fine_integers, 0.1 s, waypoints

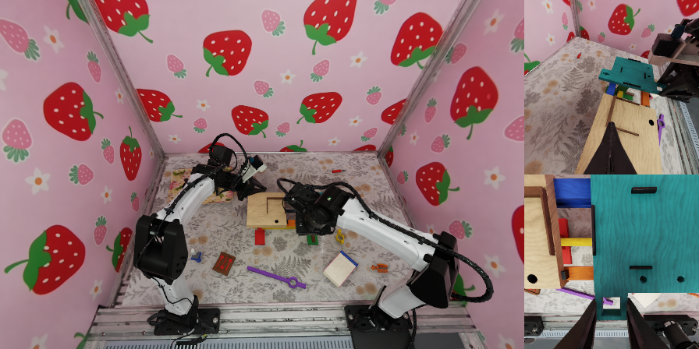R 236 -87 182, 25 0 -97, -2 -100 0, 38. L 365 61 228, 8 -86 -50, -96 -21 20, 0. Camera -107 71 893, 63 -1 -78, -2 -100 0
23552,-8695,18195,-31150,332,-4020,3785,36549,6052,22772,18034,-12863,8392,0

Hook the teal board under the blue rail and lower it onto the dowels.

23381,-8819,17605,-31107,292,-4415,0,36592,6004,22867,18052,-12912,8372,0
